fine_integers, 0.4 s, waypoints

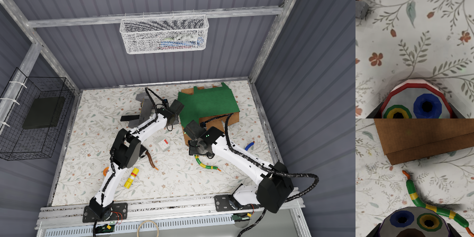R 223 -152 120, 21 2 -98, -13 -99 -5, 64. L 464 -5 17, 50 7 -87, 14 -99 0, 64. Camera -87 -37 962, 51 -2 -86, -7 -100 -1
22331,-15181,11963,-30837,2058,-3218,6391,46404,-467,1723,-29898,-2169,-8032,6382

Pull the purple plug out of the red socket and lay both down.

21017,-18813,12887,-30212,8093,-2849,2229,46408,-444,1727,-29884,-2173,-8038,2254
